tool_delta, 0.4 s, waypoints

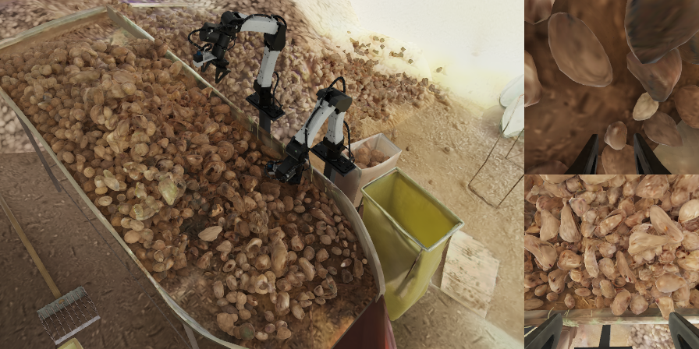R -214 1204 1510, -37 87 -31, -64 0 77, 94. L 133 1489 1168, -7 97 23, 18 -22 96, 33. Camera 1516, 0 78 63, 100 0 0

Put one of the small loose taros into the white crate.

R500500500 L498500509498497497499
